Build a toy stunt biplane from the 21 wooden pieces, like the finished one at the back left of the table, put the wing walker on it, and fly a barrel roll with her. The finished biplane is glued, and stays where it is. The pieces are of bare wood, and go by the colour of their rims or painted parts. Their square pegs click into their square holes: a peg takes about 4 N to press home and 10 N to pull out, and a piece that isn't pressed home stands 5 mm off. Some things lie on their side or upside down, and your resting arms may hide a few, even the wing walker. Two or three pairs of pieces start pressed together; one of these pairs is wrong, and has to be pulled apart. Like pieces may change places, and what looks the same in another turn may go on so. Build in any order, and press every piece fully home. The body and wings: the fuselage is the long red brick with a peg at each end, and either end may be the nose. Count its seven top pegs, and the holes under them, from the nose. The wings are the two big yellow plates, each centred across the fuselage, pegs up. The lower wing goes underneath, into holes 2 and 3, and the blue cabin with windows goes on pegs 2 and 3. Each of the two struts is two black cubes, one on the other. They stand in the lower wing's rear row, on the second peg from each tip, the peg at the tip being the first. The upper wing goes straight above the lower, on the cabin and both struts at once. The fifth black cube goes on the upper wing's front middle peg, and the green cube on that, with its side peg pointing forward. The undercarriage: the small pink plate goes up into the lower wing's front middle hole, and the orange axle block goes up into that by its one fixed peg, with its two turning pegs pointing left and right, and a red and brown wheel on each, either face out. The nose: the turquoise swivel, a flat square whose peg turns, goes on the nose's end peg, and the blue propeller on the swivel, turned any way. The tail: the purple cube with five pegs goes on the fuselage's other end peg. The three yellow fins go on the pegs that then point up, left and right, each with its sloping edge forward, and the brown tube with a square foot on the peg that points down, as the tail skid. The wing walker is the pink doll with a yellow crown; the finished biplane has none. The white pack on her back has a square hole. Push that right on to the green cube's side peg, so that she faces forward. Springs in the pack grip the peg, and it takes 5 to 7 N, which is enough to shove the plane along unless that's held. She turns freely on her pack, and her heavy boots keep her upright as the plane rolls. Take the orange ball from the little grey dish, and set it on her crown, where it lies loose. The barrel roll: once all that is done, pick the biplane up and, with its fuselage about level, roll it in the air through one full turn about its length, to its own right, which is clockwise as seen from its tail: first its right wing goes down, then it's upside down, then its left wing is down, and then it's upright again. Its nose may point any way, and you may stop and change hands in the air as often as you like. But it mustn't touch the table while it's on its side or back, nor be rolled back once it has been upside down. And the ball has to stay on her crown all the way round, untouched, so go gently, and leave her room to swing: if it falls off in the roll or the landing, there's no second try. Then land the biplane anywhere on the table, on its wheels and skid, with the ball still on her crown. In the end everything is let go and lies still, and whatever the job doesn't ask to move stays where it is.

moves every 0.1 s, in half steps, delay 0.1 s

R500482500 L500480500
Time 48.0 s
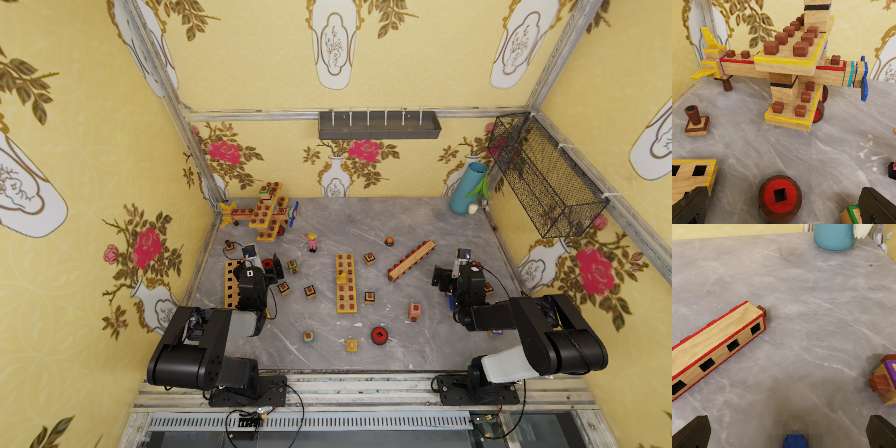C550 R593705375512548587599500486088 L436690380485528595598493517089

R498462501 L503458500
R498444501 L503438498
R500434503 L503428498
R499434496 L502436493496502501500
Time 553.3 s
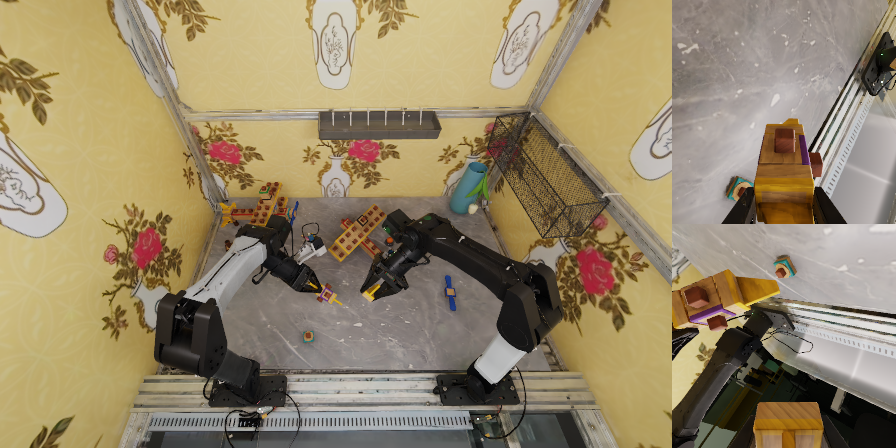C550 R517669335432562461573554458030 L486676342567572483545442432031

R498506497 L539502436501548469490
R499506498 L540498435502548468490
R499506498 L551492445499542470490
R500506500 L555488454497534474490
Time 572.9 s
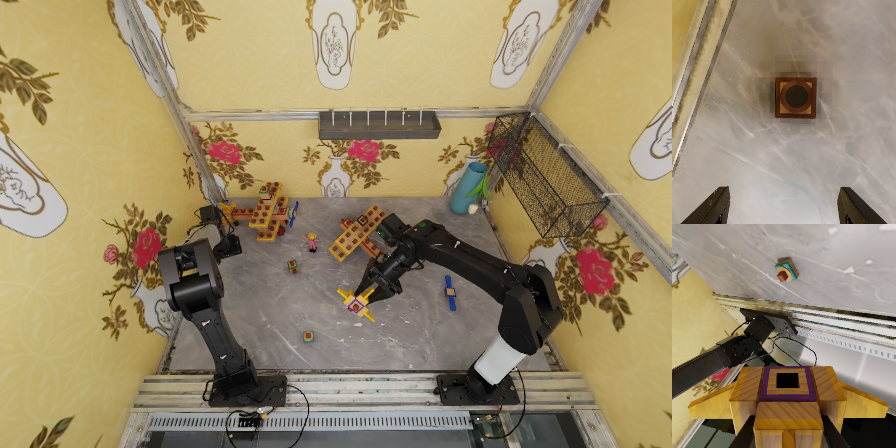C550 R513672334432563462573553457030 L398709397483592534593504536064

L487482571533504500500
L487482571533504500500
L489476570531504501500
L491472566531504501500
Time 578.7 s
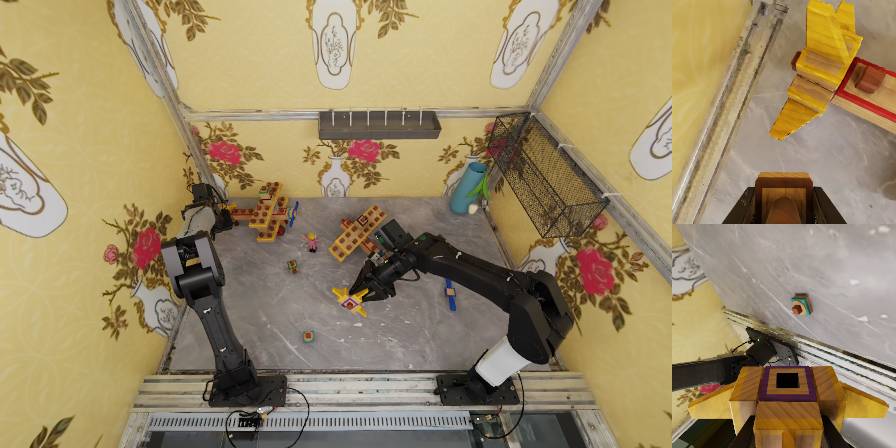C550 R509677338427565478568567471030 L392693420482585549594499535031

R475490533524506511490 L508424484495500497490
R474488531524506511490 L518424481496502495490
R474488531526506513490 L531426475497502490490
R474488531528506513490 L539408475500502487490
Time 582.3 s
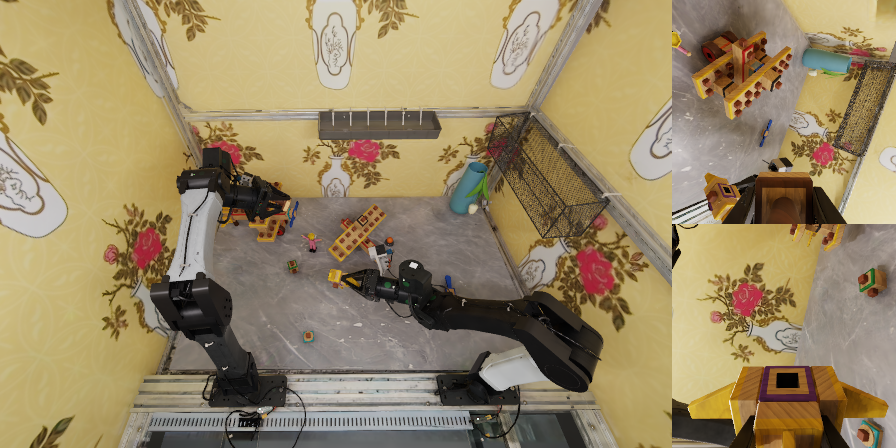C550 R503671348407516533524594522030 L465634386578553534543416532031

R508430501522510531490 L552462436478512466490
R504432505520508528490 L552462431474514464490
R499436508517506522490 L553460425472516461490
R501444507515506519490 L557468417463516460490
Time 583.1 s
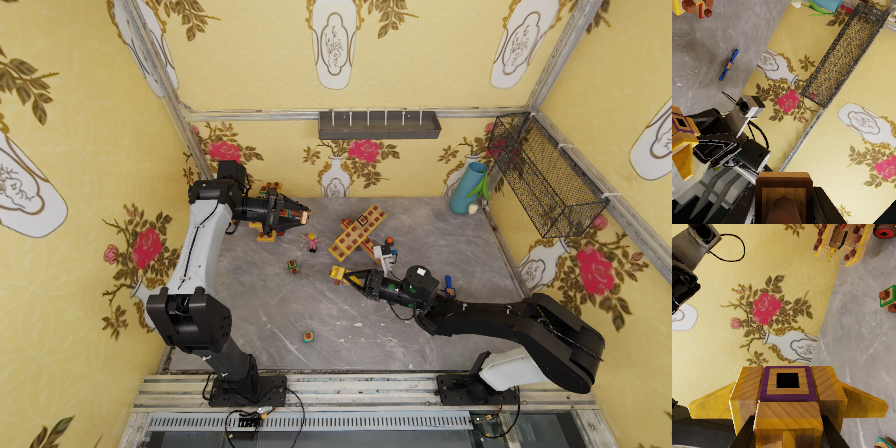C550 R504666347407505537517594528030 L481630368594534511523420555031

R499462506510504513490 L529544449442506487490
R501470504507502509490 L519560462448504498490
R500478503506502508490 L510568471454502506490
R498484501504500505490 L507562479461502508490
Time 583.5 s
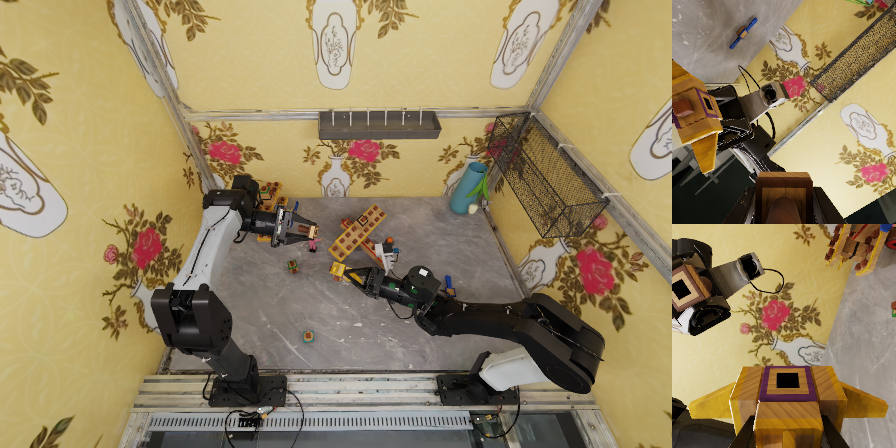C550 R504663348408500538513594531030 L484639363594534501523434571031

R498492501 L502576480460502514490
L503588478458502518490
L501582476460502517490
L502576470462502517490
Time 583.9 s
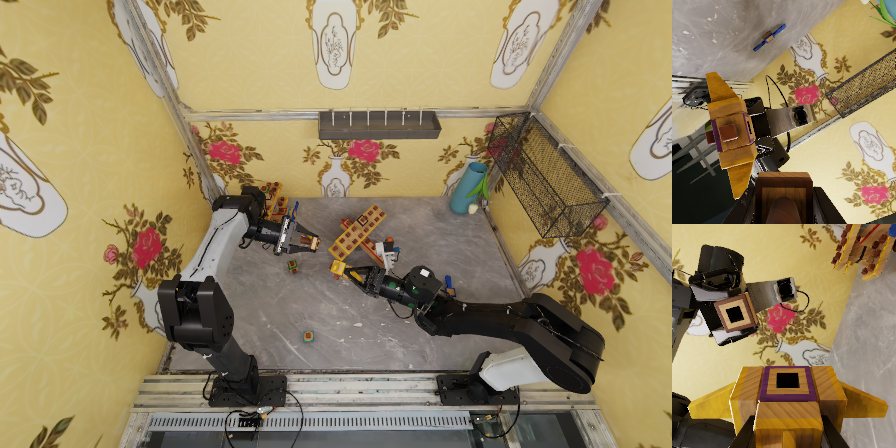C550 R504662348408498539512594532030 L484651361591541495528447580031

L502564470466502514490
L504556469468502515490
L505548473472502512490
L504536479476502509490
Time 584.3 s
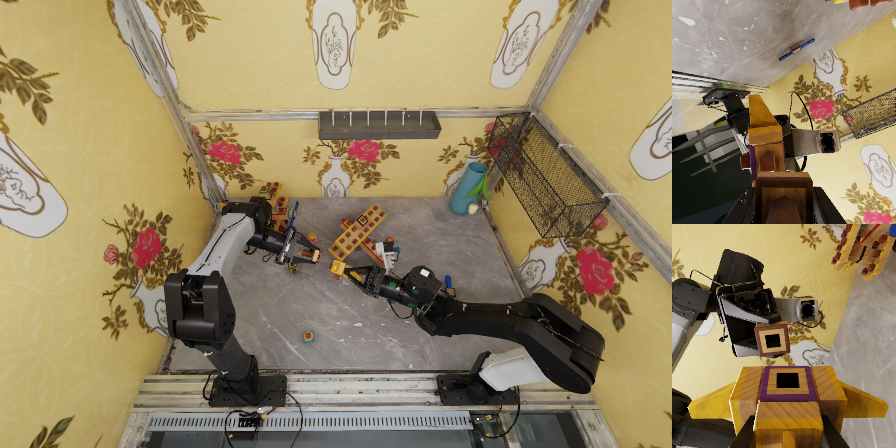C550 R504662348408498539512594532030 L485660358588547489533458585031

L509524483481502505490
L515514483484500502490
L519508482486500501490
L521504481488500501490
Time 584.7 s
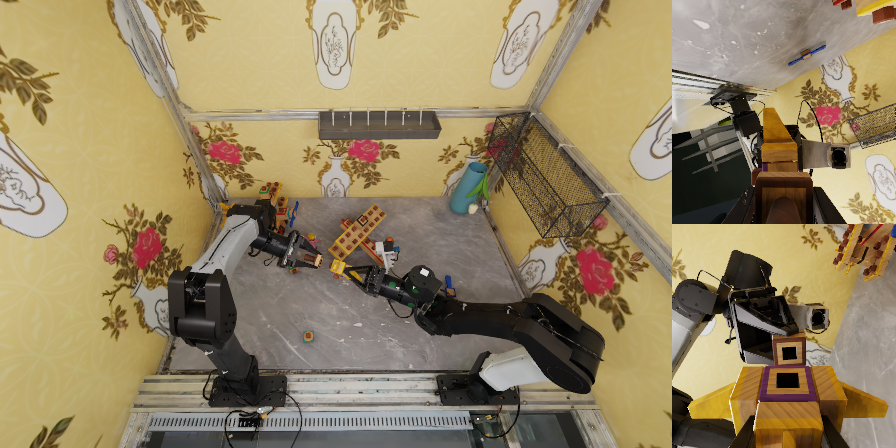C550 R504661348408498539511594532030 L486662357587548487534462586031

L519498482490500500490
L518494481492500499490
L514490482494498499490
L509488483494498499490
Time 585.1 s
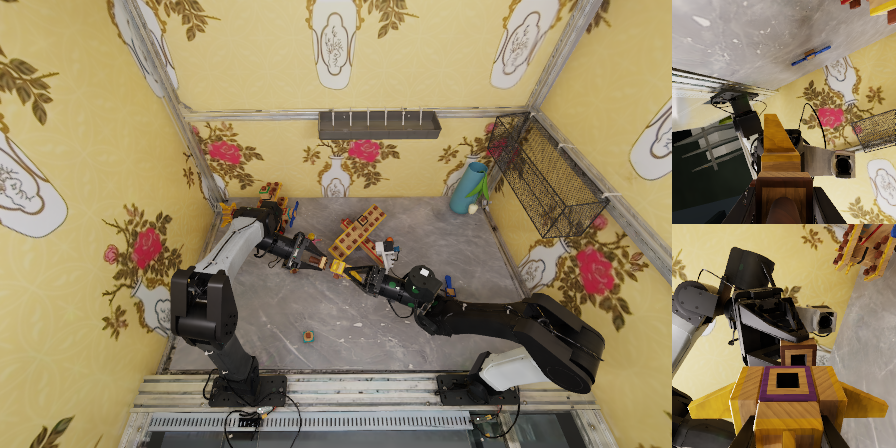C550 R504661348408498539511594532030 L489664356586548486535464587031

L503488485494498499490
L502490486493500498490
L500494484492500499490
L500494484492500499490
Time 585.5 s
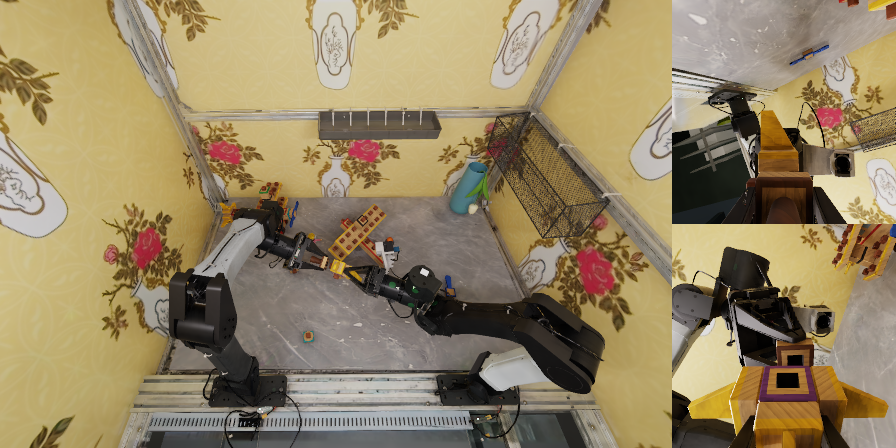C550 R504661348408498539512594532030 L489663356586548486534464587031

L500494484492500499490
L502494486494500499490
L501494489
L502496493
hold
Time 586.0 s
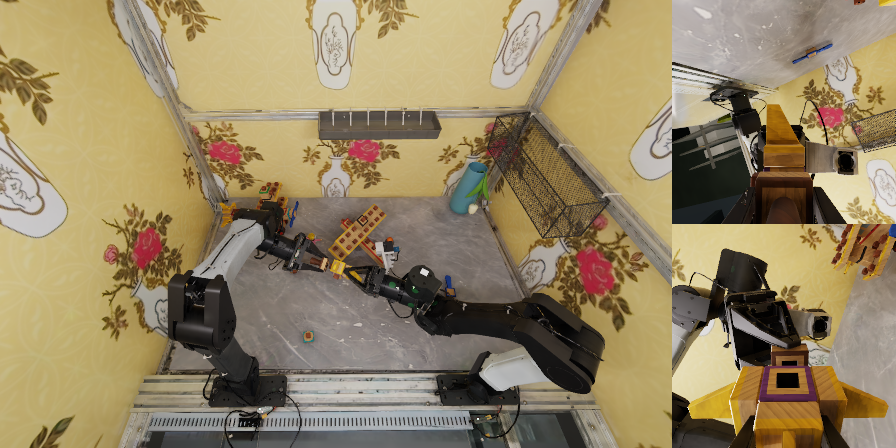C550 R504661348408498539512594532030 L489663355586548485534465587031

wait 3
L504498499
L506496498
L508496497
L507494499
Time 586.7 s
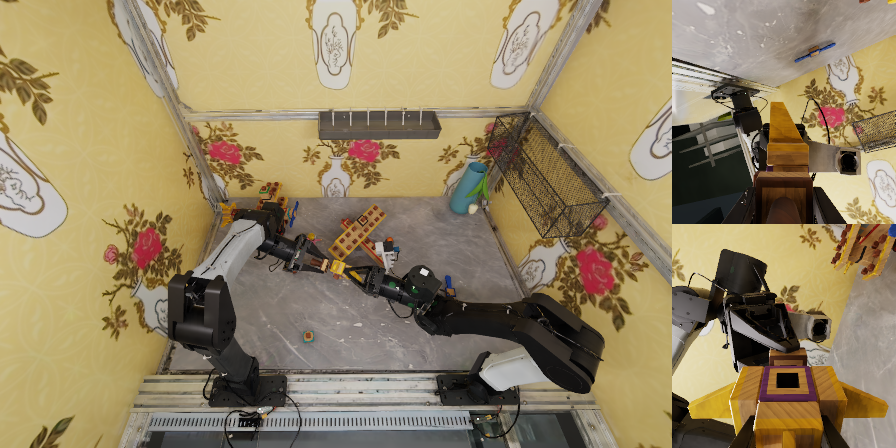C550 R504662348408498539512594532030 L490663354586548484534467588031

L504496502
L504496505
L502498506
L502498506
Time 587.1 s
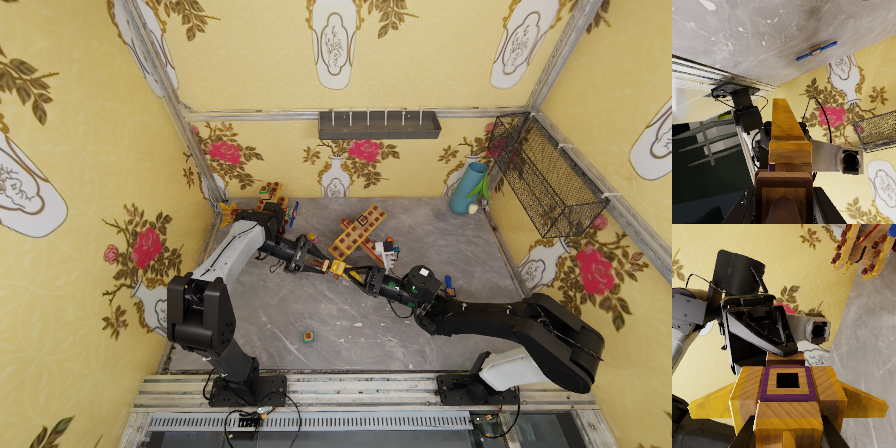C550 R504662348408498539512594532030 L491662353586548484534468588031

L502498506
L501498504
L502498503
hold
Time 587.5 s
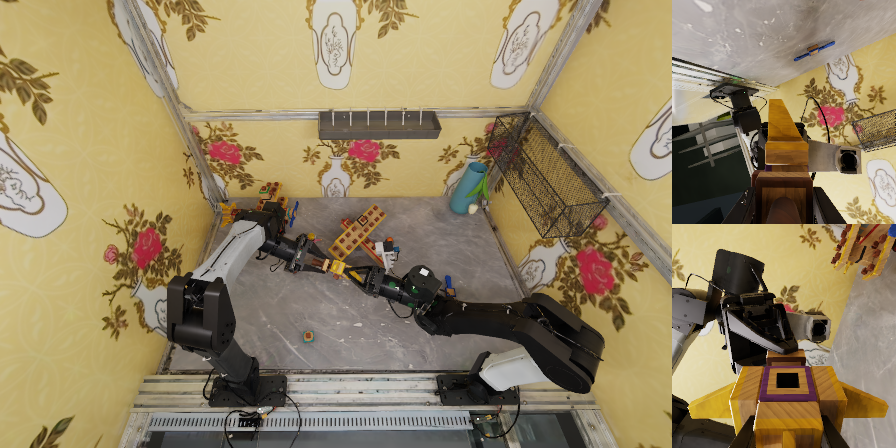C550 R504662348408498539512594532030 L491662354586548485534466588031

L503500500
L502500499
L503500498
L503500498
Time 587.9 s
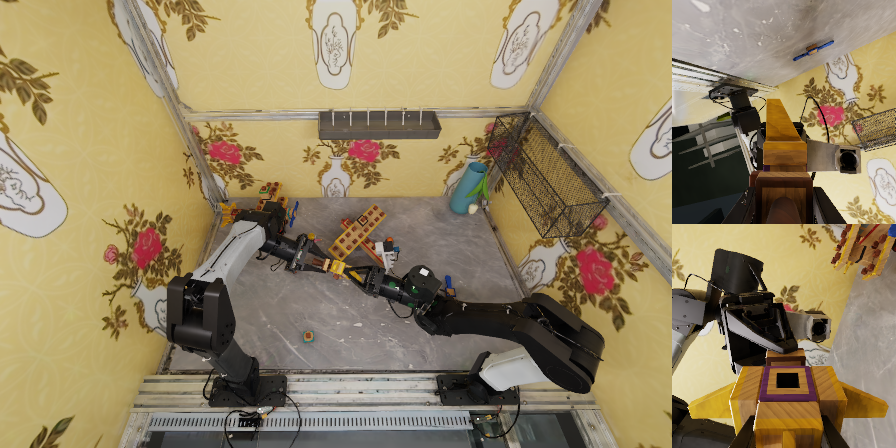C550 R504662348408498539512594532030 L491662354587548485534466588031

L506500498
L506500498
L506500498
hold
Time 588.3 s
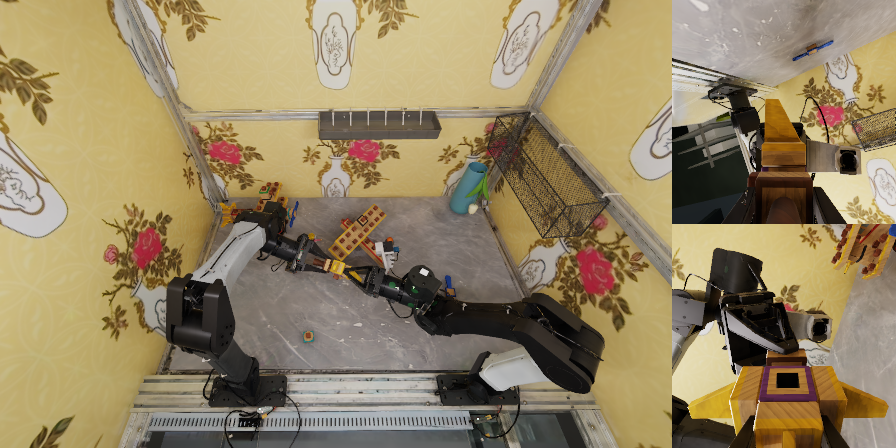C550 R503662348408498538512594532030 L492662353587548485534465588031

hold
hold
hold
R496496498 L513494487496504495490
R492494496501496502490 L527490473493506491490
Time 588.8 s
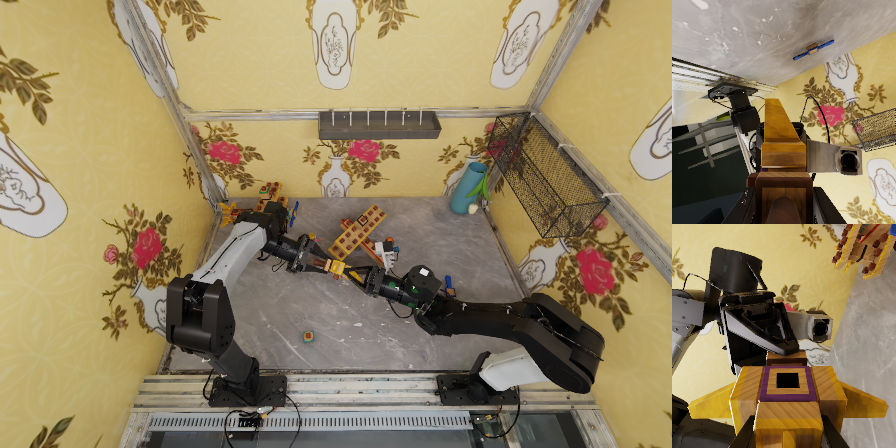C550 R503661348408498538512594532030 L492662353587548485534466588031

R490492497 L530484471491508489490
R489490496 L534478468490510485490
R492490499 L529476475490508485490
R492494499 L527476476490508485490
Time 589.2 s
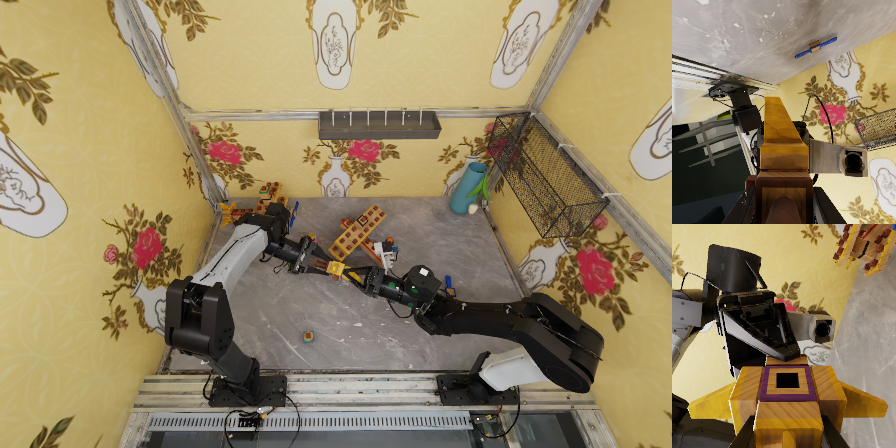C550 R503662348407499537511594532030 L493662352587547485534466588031

R496496501 L519482485494506489490
R500498503500502500490 L512488493495504494490
R504500505 L509492498498502497490
R505502506 L506494501498500497490
R507502505500504500490 L502496503500498500490
R505504503 L499500508
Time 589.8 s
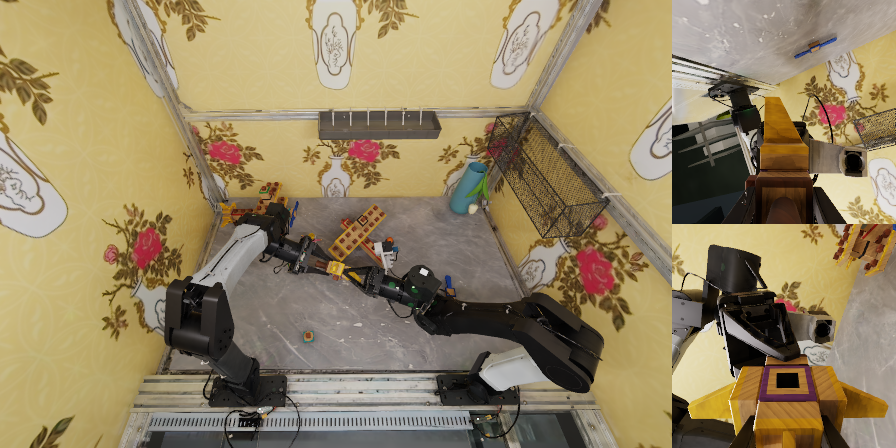C550 R503662348407498537511594532030 L493662352587547485534466588031

R507504502 L494502512502496503490
R508506504 L491506515502496506490
R508506504499504498490 L491506515502496506490
R508504504 L493506513502496506490
R507502505 L494506512502496506490
R507504505 L494506512502496506490
R507502505 L494506512504496505490
R507504505 L494506512504498505490
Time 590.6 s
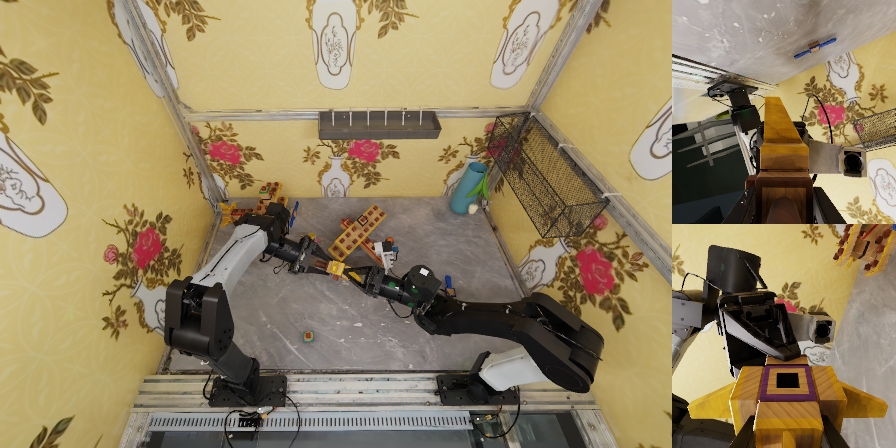C550 R503662348407498537511594532030 L493662352587547485534467588031

R505504503 L493506511504498505490
R505504503 L495506509504498505490
R505502503 L495506509504498505490
R505502503 L495504509
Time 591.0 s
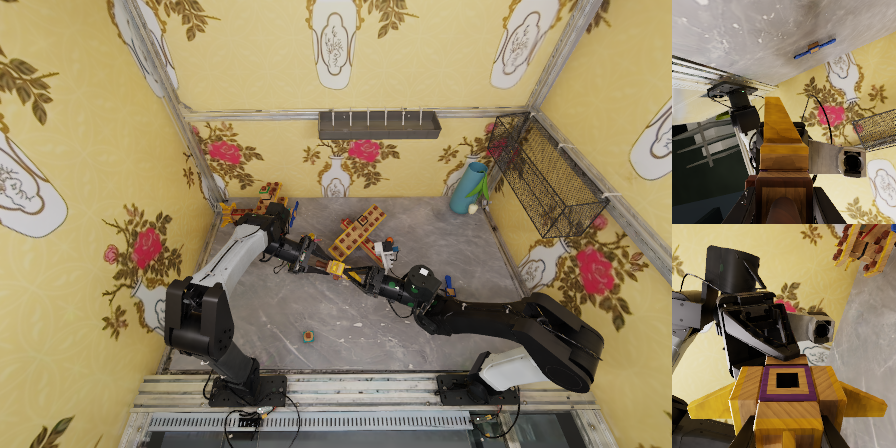C550 R503662348407499537512594532030 L493663353587548485534466588031

R506500501 L493504508
R506500501 L495502507
R506500501 L495502507
R504500502 L495502507
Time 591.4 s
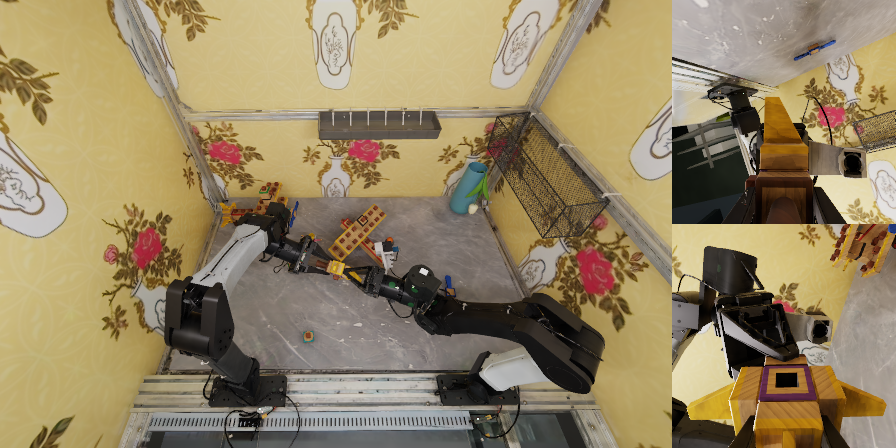C550 R503662348407499538512594532030 L494663353586548485534466588031

R504500502 L495500507
R504500502 L495500507
R504500502 L495500507
R504500502 L495500507
R504500502 L495500507
R504500502 L495500507
R503500500 L495500507
L498500504500500500517
R500500500 L500498500500500500517
L500498500500500500516
L507496492
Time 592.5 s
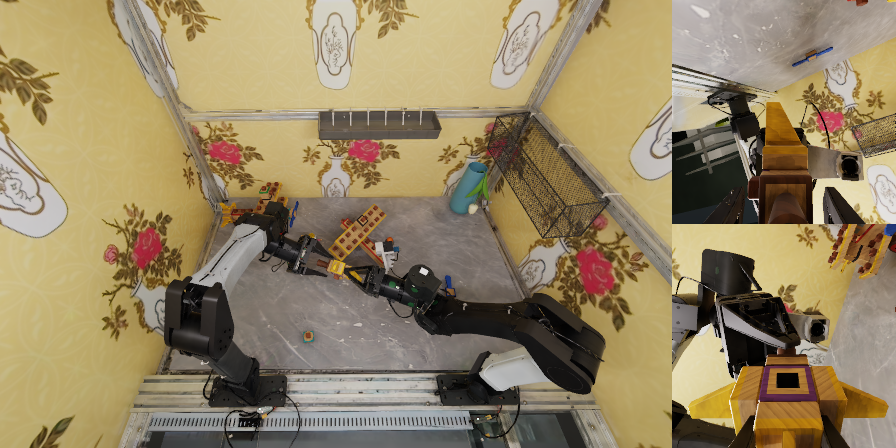C550 R504662349408500539513594531030 L492664354585551488533465588047

R519520498504504492490 L495484494498504494500
R540540499508510484490 L482474496498504494500
R541540501508510484490 L482474494497504492500
R544548498505508483490 L483484491498508494500
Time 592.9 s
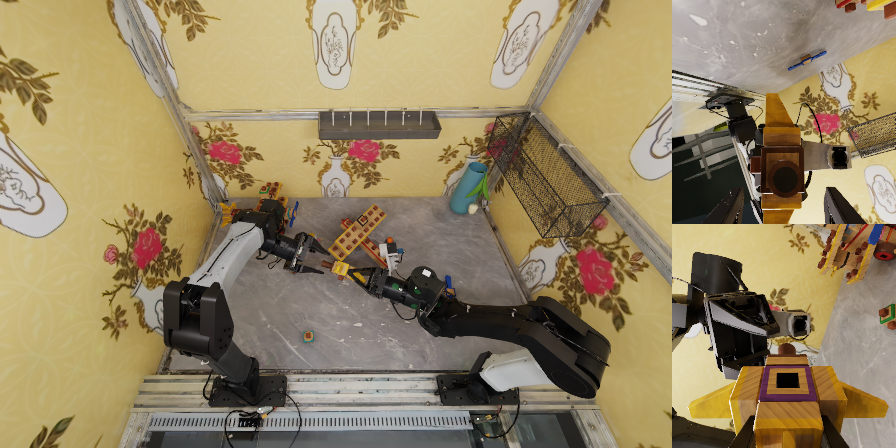C550 R509666349410505544520593532030 L489660357585552492532462587047

R548554496502504486490 L484494487496510495500
R559564491497502487490 L481494492499512496500
R554548516492508486490 L489506499512516499540
R541524539487512490490 L500522500520520499540
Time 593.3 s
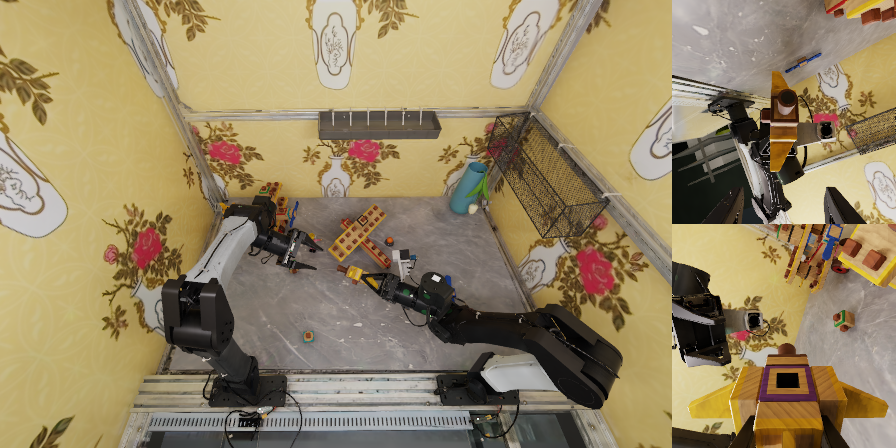C550 R519676351415514550531591527030 L484660358584553492534458584066

R521504539489510493490 L509526495517518499523
R517494550484512492490 L514532504524520501500
R517492560477516490490 L517540512530520502500
R514492550481514492490 L516534510526518500500
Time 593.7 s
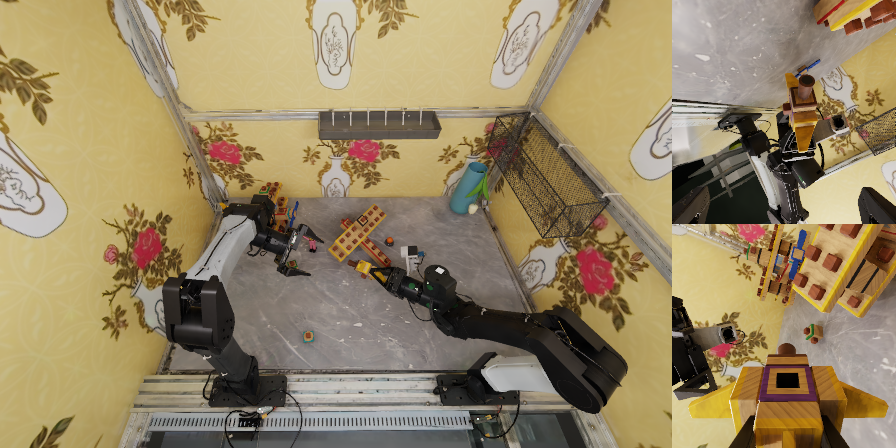C550 R524677360421522557538591517030 L483663361582557495541448575088

R521494552475518491490 L518538514528520500500
R531502555469522489490 L522540518534522501500
R526500546473518491490 L521536511526520500500
R526482546475518494490 L523536510526520500500
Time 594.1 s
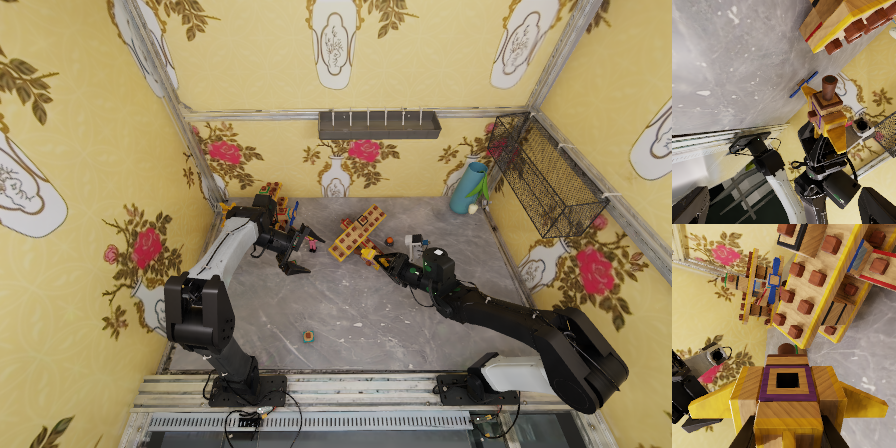C550 R529674369429531564543590504030 L484667365580560500547438563088

R526478543473516495490 L523536513528520500500
R528474545475516497490 L523536510527518502500
R511452543488510504490 L521536511528518500500
R490448533495502509490 L523534513530520502500
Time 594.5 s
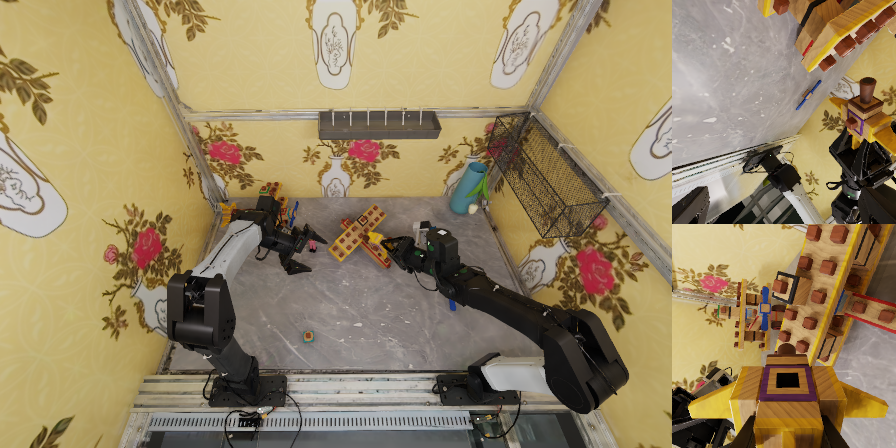C550 R534667377436537567545589494030 L485671368578563504552432552088

R475442530500494513490 L523534513531520501500
R460430524511488517490 L525534516535522503500
R450422517519482521490 L525538516538522503500
R448428508520480522490 L524532514535520503500
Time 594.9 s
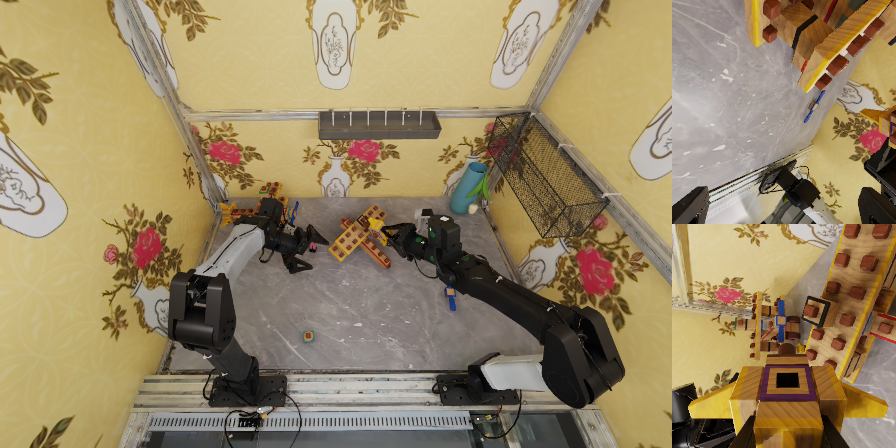C550 R532659381434532568541591497030 L485675371576564510557427537088

R441418503527474525490 L525532516538520503500
R432404495534470527490 L526532520544522504500
R438414493531474524490 L526524513535520503500
R438412486534472524490 L527522515539520505500
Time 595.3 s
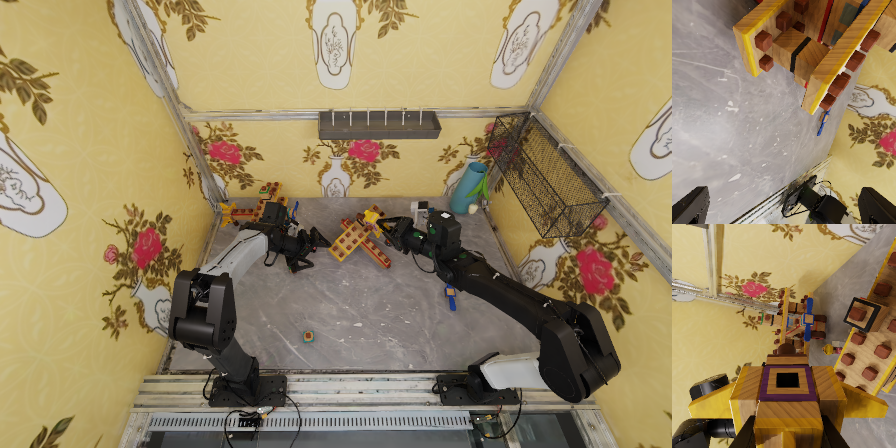C550 R528652381428521566535593508030 L486680375574565517562425523088

R440412482536472523490 L528522519545522505500
R441418477536472523490 L528528519551522506500
R446422474535472521490 L529526520555524508500
R458438479526478517490 L527518522557522508500
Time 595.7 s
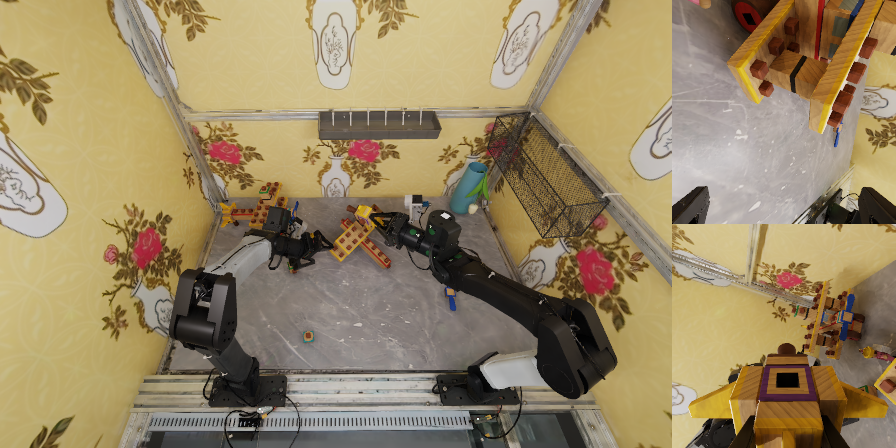C550 R521643379420505560525594525030 L487685378571565526567426503088

R470454485518484514490 L529512523560522508500
R476468489512488509490 L527508522563522509500
R477478490508488507490 L529502520563522509500
R478482492505488506490 L529496520566522509500
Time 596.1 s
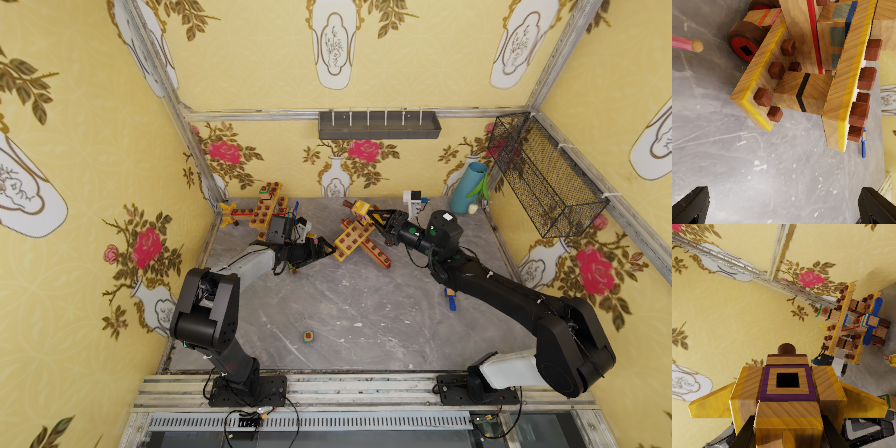C550 R520639379419500558522593531030 L488690382569562537571432482088

R478482492505488506490 L529490518566520509500
R482482494504492505490 L527488515567518511500
R489484496505494503490 L527484512567518511500
R495488497 L526478510567516511500
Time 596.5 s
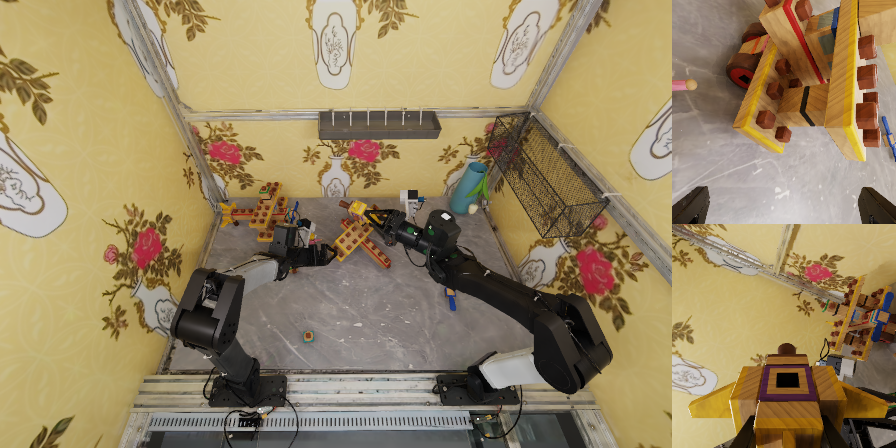C550 R518638378417498555519593533030 L489693384567557547574443464088

R498496501 L526474510569516509500
R500504503 L525472506569514509500
R501504504 L522470503570514511500
R501504502 L520470497570512511500
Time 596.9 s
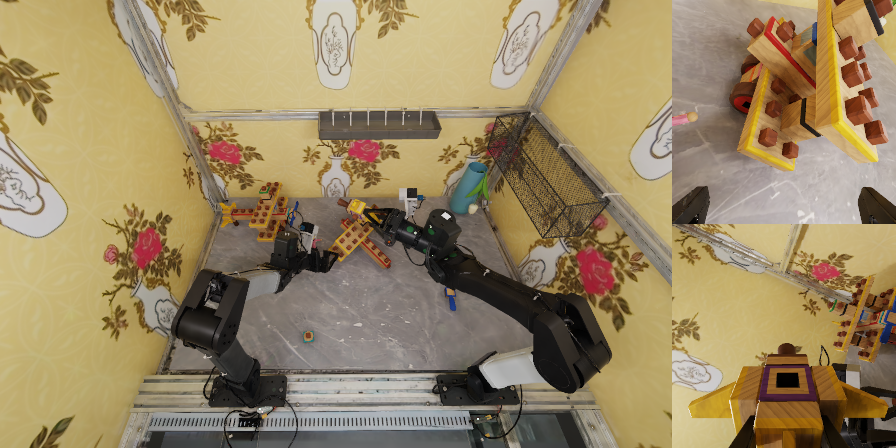C550 R517637377416496554517592535030 L490693386565548559576460449088

L518470494568510512500
L516472488567510511500
L515474483566508512500
L513472477566506512500
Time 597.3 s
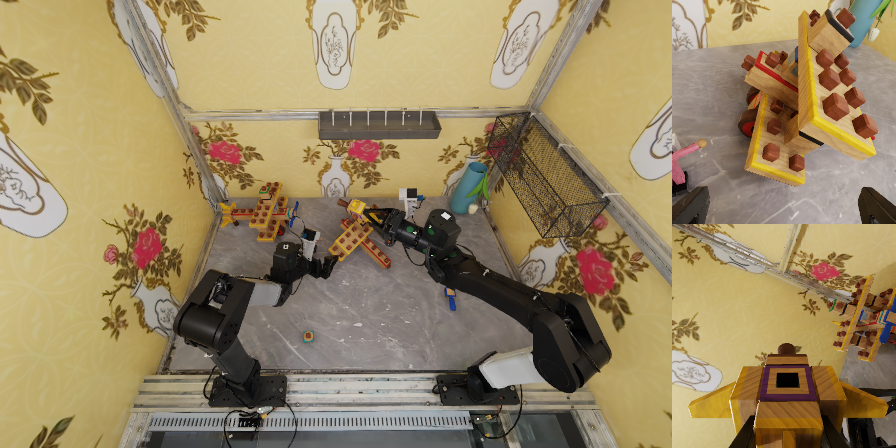C550 R517637377416496554517592535030 L489691385563534570577481440088

L510468471567504514500
L509460470567502514500
L508456468567502514500
L518456484568502518500
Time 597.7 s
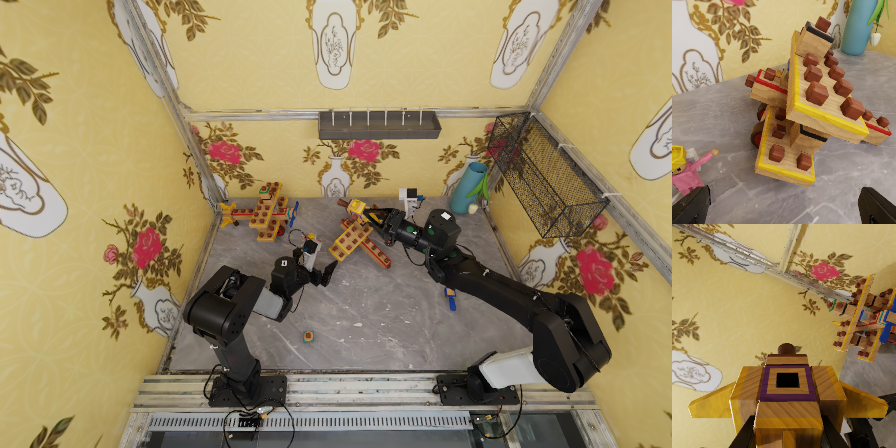C550 R517637377416496554517592535030 L489690382560518578579505438088

L529462498566502522500
L549470507556508522500
L559472510545514518500
L562472507538518513500
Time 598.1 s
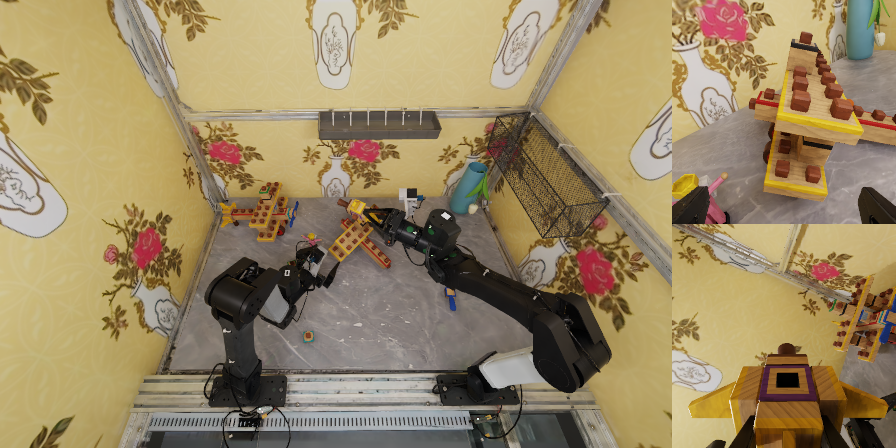C550 R517637377416496554517592535030 L493689384559507580576527442088

L557482501530518512500
L547496491519516511500
L541498491513514507500
L536498494509512505500
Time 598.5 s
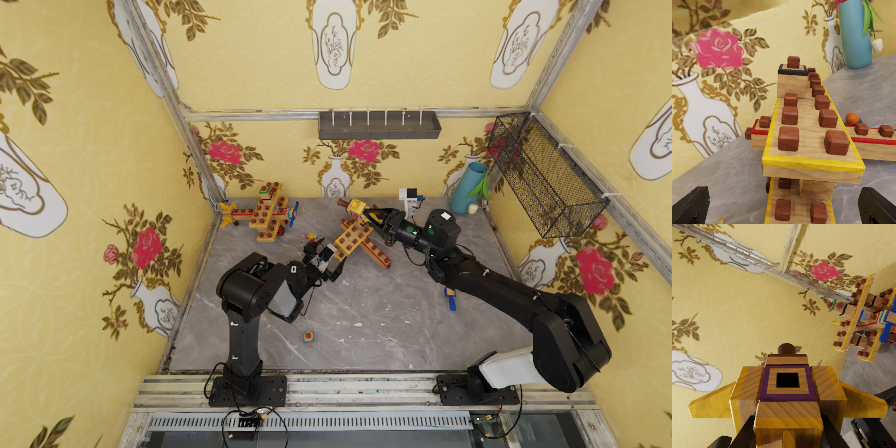C550 R517637377416496554517592535030 L497687387561501579574536443088

L535502496508512504500
L535504496505510503500
L535510496502510503500
L536512497501510504500
